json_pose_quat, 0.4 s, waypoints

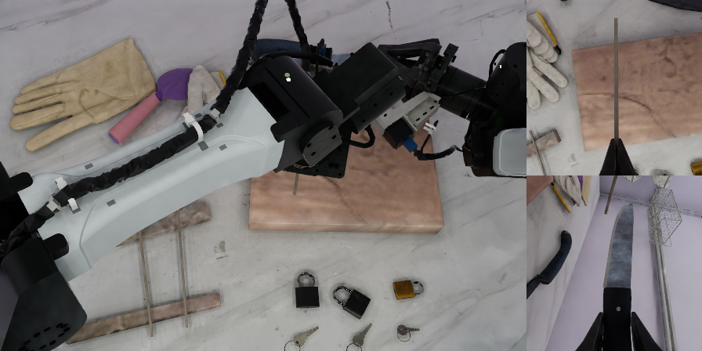R 469 -188 154, 55 83 -3, -12 12 99, 26. L 320 -63 152, 43 -7 -90, -18 -98 -1, 2. Camera -1 1 723, 44 -2 -90, -1 -100 2
{"right": {"position": [0.469, -0.188, 0.154], "rotation": [0.256, 0.150, 0.702, 0.647], "gripper": 0.026}, "left": {"position": [0.320, -0.063, 0.152], "rotation": [0.014, 0.970, -0.091, 0.224], "gripper": 0.002}}

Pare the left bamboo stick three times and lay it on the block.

{"right": {"gripper": 0.000}, "left": {"position": [0.328, -0.038, 0.099], "rotation": [0.004, 0.961, -0.053, 0.272], "gripper": 0.000}}
